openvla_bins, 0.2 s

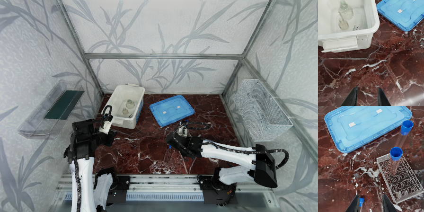R 123 185 796, -2 -13 99, 99 12 4, 29. L -250 145 703, 24 -6 97, 94 27 -21, 26. Camera 884, 0 -64 -77

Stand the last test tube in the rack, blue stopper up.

119 134 126 102 127 132 79 128 128 128 128 128 128 71
